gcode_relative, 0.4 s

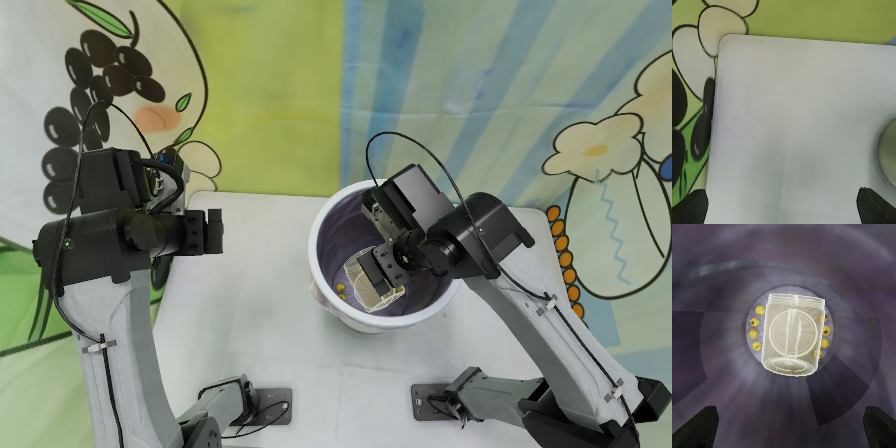R 225 -66 272, 25 16 -95, 53 -85 0, 92. L 270 272 311, 50 0 -87, 0 -100 0, 92. Camera 13 38 820, 46 -2 -89, -2 -100 0

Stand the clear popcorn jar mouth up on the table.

T1 G91 G1 X1.1 Y0.3 Z-81.7 A-6.4 B10.2 C-4.3 S92.2
